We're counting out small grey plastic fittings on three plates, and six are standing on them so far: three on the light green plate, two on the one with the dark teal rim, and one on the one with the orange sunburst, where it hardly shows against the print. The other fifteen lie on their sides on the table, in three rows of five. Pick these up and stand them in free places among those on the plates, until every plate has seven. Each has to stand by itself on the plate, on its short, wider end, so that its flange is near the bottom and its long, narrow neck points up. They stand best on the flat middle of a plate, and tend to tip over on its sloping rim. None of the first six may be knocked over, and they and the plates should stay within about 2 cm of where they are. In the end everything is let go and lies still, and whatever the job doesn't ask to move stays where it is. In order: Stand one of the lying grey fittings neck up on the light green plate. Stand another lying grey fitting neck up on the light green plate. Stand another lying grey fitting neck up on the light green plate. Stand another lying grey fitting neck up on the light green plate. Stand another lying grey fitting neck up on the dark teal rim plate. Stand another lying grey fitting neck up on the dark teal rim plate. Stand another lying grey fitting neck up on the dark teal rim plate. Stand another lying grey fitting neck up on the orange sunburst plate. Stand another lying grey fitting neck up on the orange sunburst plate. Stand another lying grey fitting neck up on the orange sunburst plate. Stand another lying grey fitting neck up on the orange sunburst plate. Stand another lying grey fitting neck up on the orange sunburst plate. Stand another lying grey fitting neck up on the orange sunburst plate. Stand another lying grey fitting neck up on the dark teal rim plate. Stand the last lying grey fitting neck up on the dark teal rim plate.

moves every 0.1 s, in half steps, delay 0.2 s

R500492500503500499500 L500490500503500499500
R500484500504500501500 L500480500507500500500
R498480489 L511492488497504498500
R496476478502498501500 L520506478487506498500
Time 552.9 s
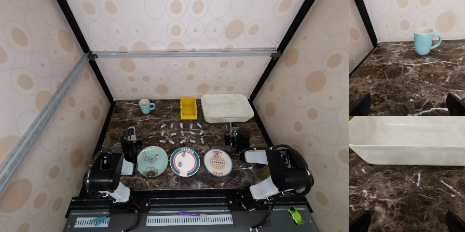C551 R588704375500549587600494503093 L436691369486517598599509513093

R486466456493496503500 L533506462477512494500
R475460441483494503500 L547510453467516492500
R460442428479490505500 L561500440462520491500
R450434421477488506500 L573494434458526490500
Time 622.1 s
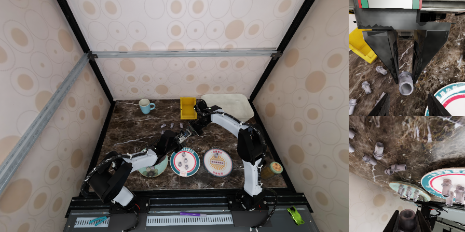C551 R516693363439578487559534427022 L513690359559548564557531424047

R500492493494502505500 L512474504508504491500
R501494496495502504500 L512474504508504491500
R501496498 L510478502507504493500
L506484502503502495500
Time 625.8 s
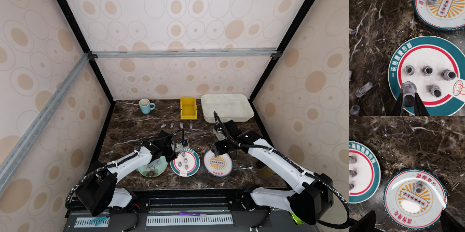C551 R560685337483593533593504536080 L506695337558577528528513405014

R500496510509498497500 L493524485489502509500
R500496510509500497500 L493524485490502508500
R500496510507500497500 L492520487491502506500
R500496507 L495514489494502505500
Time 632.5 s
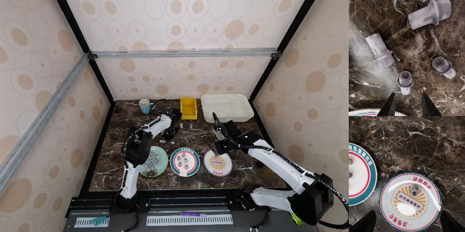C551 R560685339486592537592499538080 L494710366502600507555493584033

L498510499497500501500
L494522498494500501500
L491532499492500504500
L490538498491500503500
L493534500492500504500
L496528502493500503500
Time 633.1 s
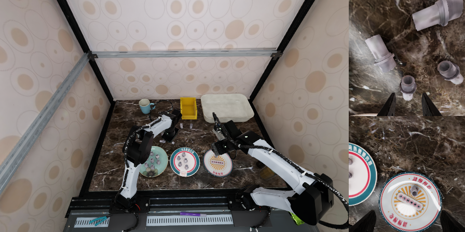C551 R560685339486592537592499538080 L493714366500600504554496584033

L499520504
L501512506
L502502508
L503502509
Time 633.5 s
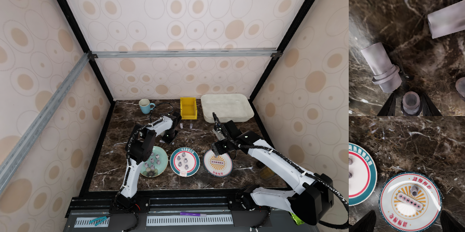C551 R560685339486592537592499538080 L492719365498600500554502584033

L503502509
L503502509
L502502508
L502502508
L502502508501502498481
L501502506501502498481
L501500503498500499489
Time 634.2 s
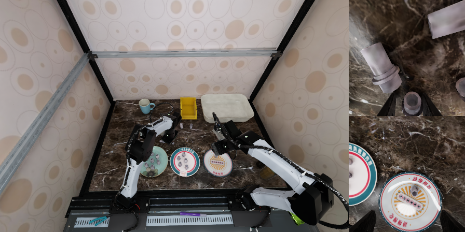C551 R560685339486592537592499538080 L492719365498600500554501584030

L500500500498500499493
R493494510508494506468 L502492501500500500493
R485488521518490510468 L500484500503500499493
R478480528530482516484 L515464493504502491490
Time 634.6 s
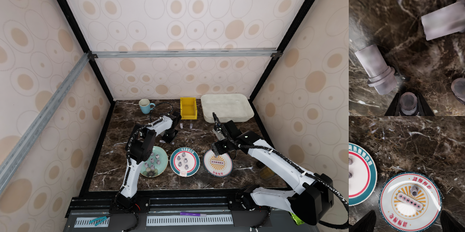C551 R560685339486592537592499538072 L492719366499600500554501584022

R477474530541476521500 L530444484503504482490
R471466531554468523500 L561416475497506462490
R467458538565462526500 L590386468492508441490
R451450546574454522500 L618366470485512426490
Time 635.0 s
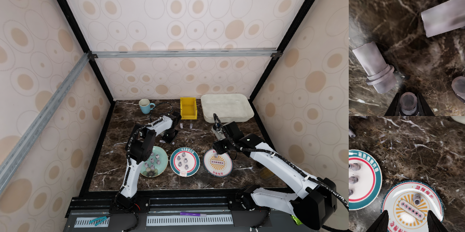C551 R557683341478587544590500544048 L492719365500600500555500584022

R439444553583448521500 L638358474482514417490
R425458560576446514500 L648372473477518418490
R419472563569446509500 L647392468471522422490
R423490561554454503500 L636426465466522433490
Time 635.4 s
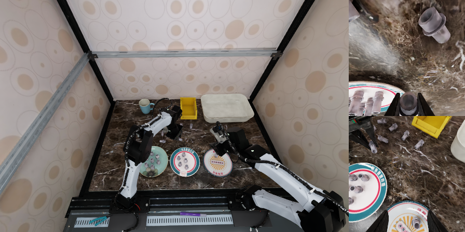C551 R552681345458567561578493562048 L508704365532595494555487582022

R431508557539462500500 L623452463465522442490
R449514542527472499500 L590470465469518457490
R463514533519480501500 L564470471477512467490
R464508531512486501500 L539466476485508475490
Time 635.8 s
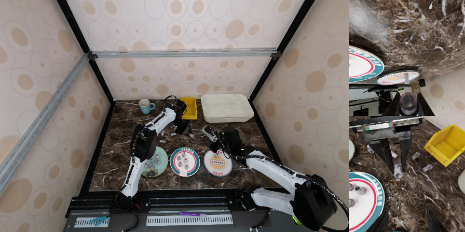C551 R543683352446557562565482574048 L525697365556581481556480580022

R462508534507488500500 L528462478491506482490
R468498529507492500500 L521464480495504487490
R478482521511494505500 L519468484495504489490
R486474513513496506500 L517470485497504491490
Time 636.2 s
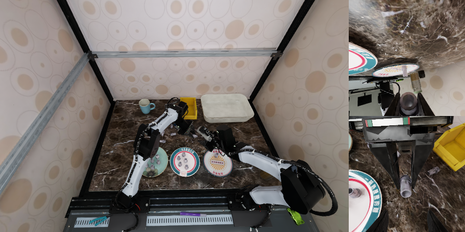C551 R538691357444560557559480578048 L530697364563573473557481580022

R490476510513496506500 L517470485497504491490
R490478510511496505500 L515476486498504492490
R492478509511496505500 L512484486499502494490
R494480508509498504500 L507488490
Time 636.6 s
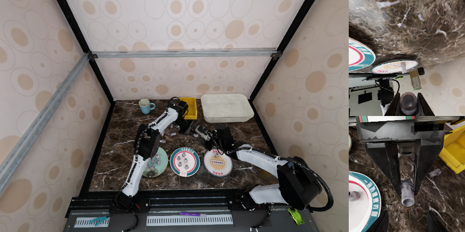C551 R537691358443559557558480579048 L532695363565571472557480580022

R495484507508498503500 L501490496
R498490503 L497492501
R499494502 L498490503
L498488503
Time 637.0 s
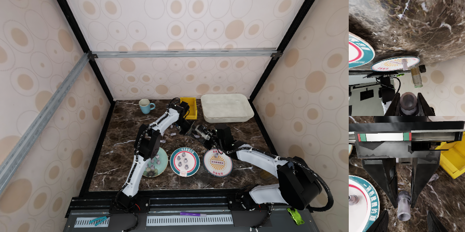C551 R536689359441556559557478579048 L533695361565570470558480579022

L498488503
L498488503
L499492504
L498498503
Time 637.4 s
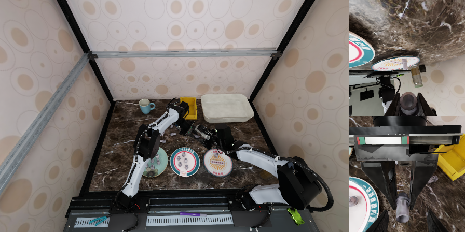C551 R536688359441555559557477579048 L533694361566569470558479579022

L498502503
L498502503
R501500498500500500461
R501500498500500500461
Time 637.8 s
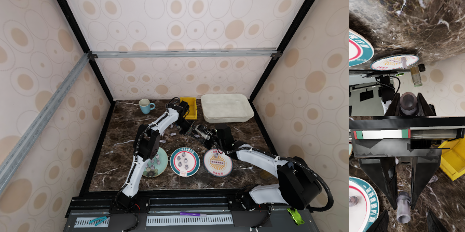C551 R536688359441555559557477579048 L533693361566569471557479579022

R501500498500500500480
R505500503500502500495 L498504499
R503500502500502500495 L498504496
R503500502500502500495 L497504498
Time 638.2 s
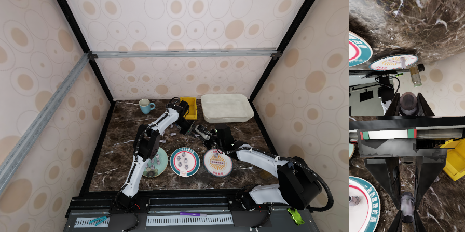C551 R535688359440555558557478579015 L533693362566569472557478579022

R502500501500502500504 L497502498498502503516
L498502499498502503516
R504498498 L491504506501500503512
R505496496502502501500 L484512513504500501500
R516500487498504499500 L465522519523514502500
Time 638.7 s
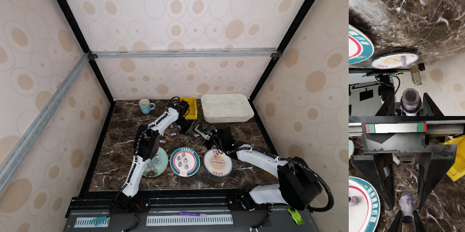C551 R535688359440555558557477579015 L533692361566569471557479579036

R526506477496506499500 L446528528543526501500
R542522456482514497500 L438524530569548502500
R556534444470520494500 L435514528587564502500
R565536438463526494500 L434504525600584504500
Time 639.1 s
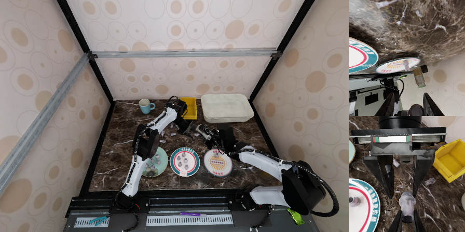C551 R537685357440552561558476578015 L528695363564572473562472573037

R568538433459530493500 L431500523608594506500
R571548430455530491500 L424506522607604511500
R570554427452532489500 L418512523603610516500
R571562425451532486500 L415516528600614521500
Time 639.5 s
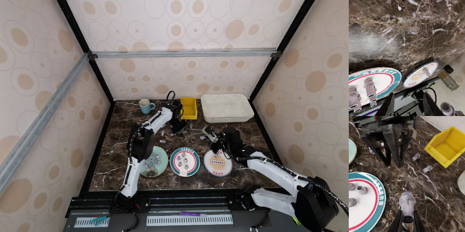C551 R543682351445556562565481574015 L520696364556581481580453537037

R571566425451532486500 L413520527595618525500
R571566425451532483500 L412522524588624532500
R571568425451532483500 L413522527584626534500
R570570424448530481500 L413524527573630539500
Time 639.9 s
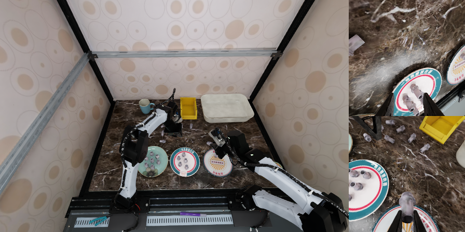C551 R551684343455566560574490567015 L507698364543590492586456472037

R567568427449530479500 L411528526566632541500
R559562436450528477500 L414532526555628543500
R549554447453524477500 L419536519545622544500
R536544462456520479500 L434534518533606540500
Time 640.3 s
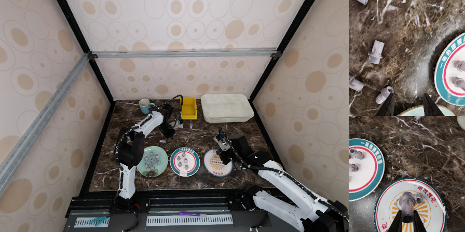C551 R561690333468580551583497556015 L493702365525597501549488414037

R527538472460516480500 L449532518527592535500
R519532479466512482500 L467528516519570525500
R514526483471508485500 L479526512514552519500
R511520484479504488500 L489518512508532513500
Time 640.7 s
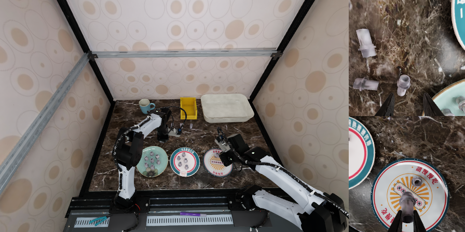C551 R564695330477589540587499550015 L484707364511599503506503400037

R511518484484504491500 L494514513507518507500
R511516484486502493500 L495512511505510506500
R511514484486502493500 L496512509505506503500
R510514482486502493500 L496512509505504503500
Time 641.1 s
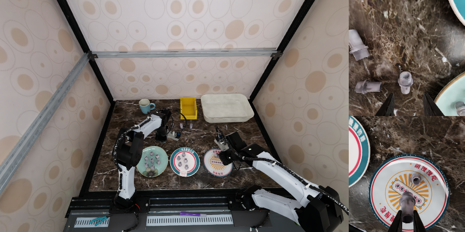C551 R565696330482592535588499548015 L482709365506600505486506401037

R510514482487502494500 L496512509505504503500
R509514487489502495500 L498512506
R507508490493502495500 L499508504
R505506493 L499508502
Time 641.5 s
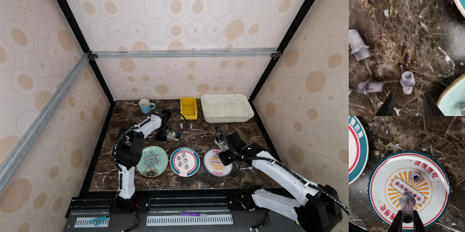C551 R565697329483593532588499547015 L482709365505600507484507402037

L500506500
L499506497
L499504497
L499504497
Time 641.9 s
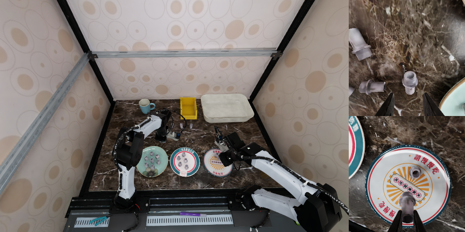C551 R566698328485594530588499547015 L481710366504600508483509402037

L499504497
L501504498
hold
hold
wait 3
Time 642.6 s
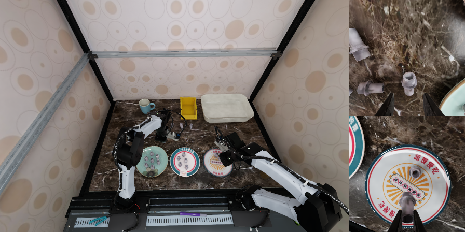C551 R566698328485594530588499547015 L481710366504600508483508402037

hold
R498518503489500495500 L503508499497500501500
R495538507478502490500 L504520501493500503500
R494554508470502487500 L504530501491500503500
R494556505470502487500 L508530503491500503500
R496534502481502492500 L508522503494500501500
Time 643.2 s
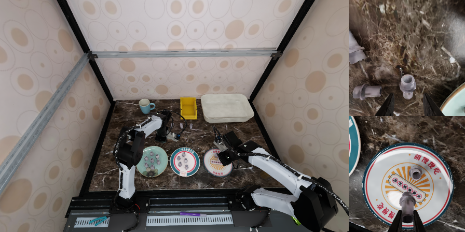C551 R566701328489597523589499546015 L481713366503600505483505402037

R496514502492500497500 L507516505497500501500
L508508506
L508506506498500499500
L508502506
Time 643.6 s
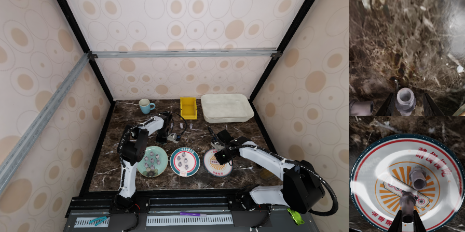C551 R566707329494599514589499546015 L481718365501600500483501401037

L508500506
R499510497494500498500 L508500503
R503520492489500495500 L506500502
R504524491487500494500 L506500502
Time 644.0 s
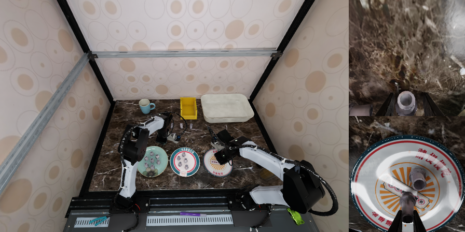C551 R565707329494599514589499546015 L481719365501600500483500401037

R504520491489500495500 L506500502
R503510492494500498520 L506500502500500500478
R502504494496500499520 L506500502500500500478
R502496494500500500513 L504500501500500500487
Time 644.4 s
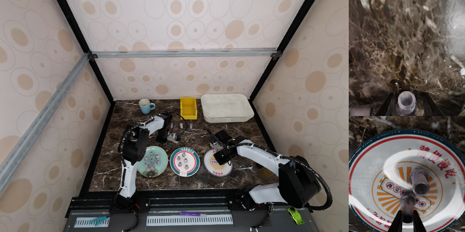C551 R566709329496599510589499546018 L481719366501600500483500401032

R501490496503500502500 L501500498500500500493
R502486497507500505500 L501490498501500498493
R503482495508500506500 L501480498504500498493
R502472494514500507500 L524458497506488487490
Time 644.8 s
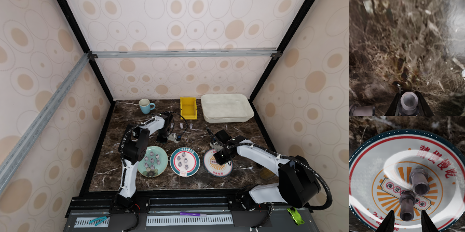C551 R566709329496599510589499546034 L482719366501600500482500402022

R501466491518498510500 L545436495510476475490
R494444513536492511500 L568416493505450457504
R485428536552486509500 L579402494498426443500
R470428543567476502514 L586402496483406433490
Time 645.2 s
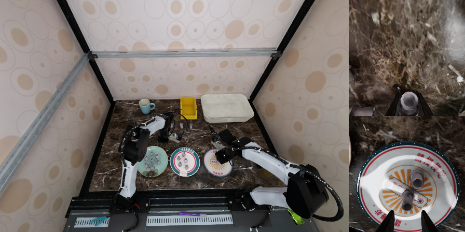C551 R565704330491598518589499546034 L484718365503600500486500401022

R464438541576468496514 L593408496470398428490
R458446539580466490508 L598414495451396427504
R456444545584468488500 L604412497441398427500
R446434557589474484500 L611406501430402429490
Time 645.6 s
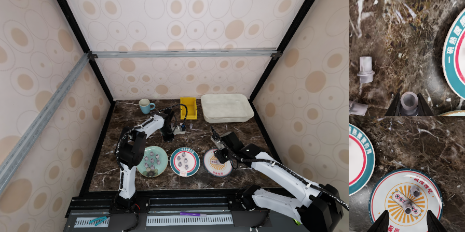C551 R560692334482586548583487555047 L497708363531595500530490405022

R438428564593480482500 L613410503420408433490
R430432566589488477500 L612420500407418438504
R426438565586496474500 L613434495396428443500
R426464561572504470500 L608448492391442451490
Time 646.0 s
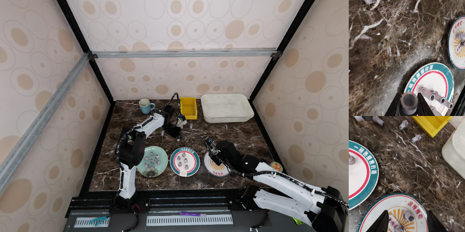C551 R551686339477564573569458559048 L511698363559580493561449440022

R432482555560510469500 L603452491390454458490
R449492552549516475500 L586456496405466466504
R460490548541518480500 L568460496417474472500
R472480544533518491500 L543466498439482479500
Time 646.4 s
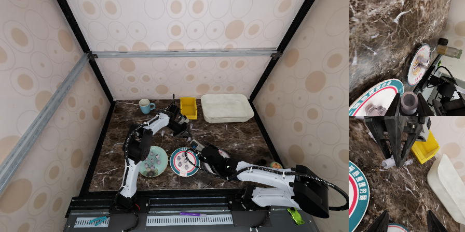C551 R538688346483545587554430547048 L527696362577559478560420495022

R478478538527516497500 L526470501455488484490
R490482542519516501500 L517470504476494486490
R497490549513518499500 L509470504489498488504
R500488539509514501500 L507472505496500488500
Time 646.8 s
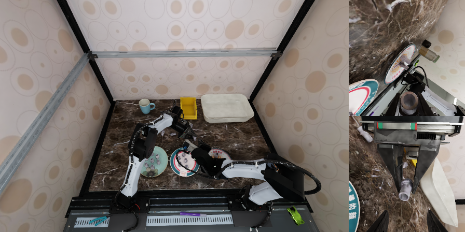C551 R534691351492538592548420537048 L533696361583547471555420526022

R503486527509510504500 L507474505501500488490
R505486511508506503500 L504476505502500490490
R504488508508506503500 L504478505502502490504
R505490506506506502500 L502480504503502492500
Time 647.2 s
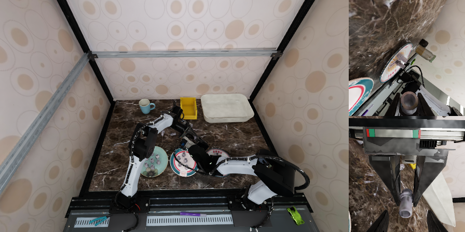C551 R532692356496536593548419533048 L534695362584544470553421531022

R504490508506506502500 L501484503502500494490
R503492507506504502500 L499490502
R502494504 L499494502501500498504
R501494503 L497496501
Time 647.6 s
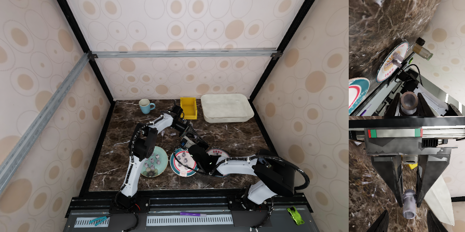C551 R533691356498534594549418531048 L534693362586541469550419531022

hold
L498498499502500501490
hold
L498498499502500501504
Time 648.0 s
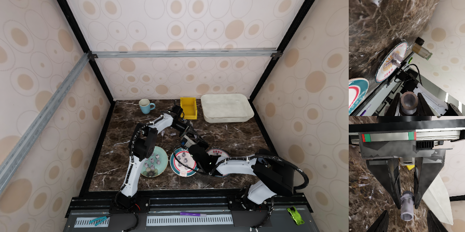C551 R533690357498532595550418529048 L535693362586541469550419530022

hold
hold
R504506505499500497500 L498498499502500501490
R506510512500500493500
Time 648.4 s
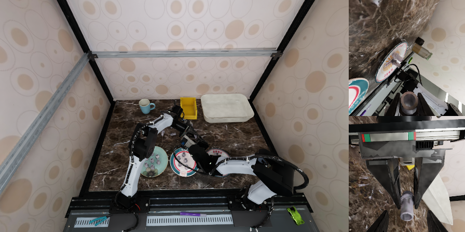C551 R533690357498532595550418529048 L535693362586541469550419531022

R506510509500500493500 L498498499502500501504
R502508504
hold
L500498500502500501490
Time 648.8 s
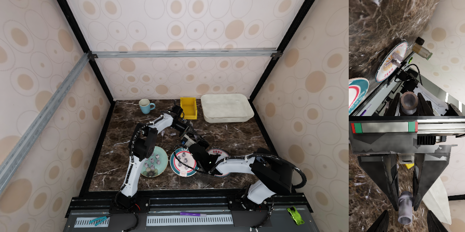C551 R534691358500532595548417528048 L534693362586541469550419530022

hold
L499498502502500501504
R498504499
R500504500 L499498502502500501490
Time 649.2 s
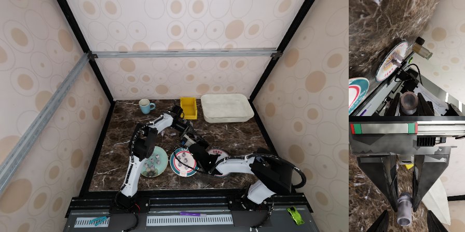C551 R534690359500532595547416528048 L534693362586541469550419530022

R501504498
L501496503500500500504
L501496503
L502496504
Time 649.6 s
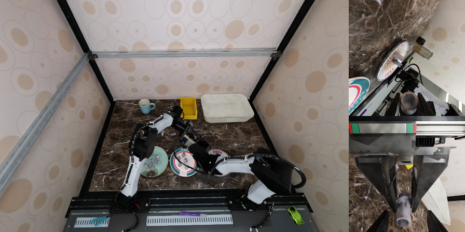C551 R534691359500532595547416528048 L534693361585541469550419530022

L503496502501500498490
hold
L502500501500500500504
hold
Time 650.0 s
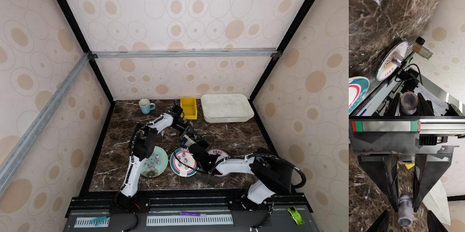C551 R534691359500532595547416528048 L534693362585541469550419530022

L501500503501498498490
hold
L500502500500500500504
R498500499500500500461 L499504497
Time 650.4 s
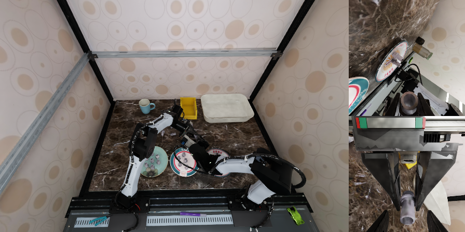C551 R534691358500532595547416528048 L534692362586541469550419530022

R500500500500500500461 L498506496497500501490
R500500500500500500480 L498506496
L499504497497500501504
L499502497
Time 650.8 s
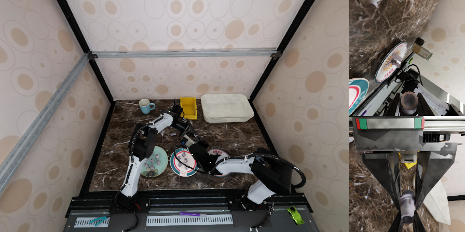C551 R534691359500532595547416528014 L535692362586542470550418529022

L499502497
R500500500498500499505 L499502497497500501490
L499502497
L499502497498500499504
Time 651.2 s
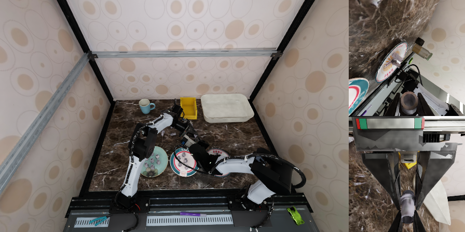C551 R534691359500532595547416528014 L534692362586542470550419530022

hold
hold
L499498497500500500490
L500498500
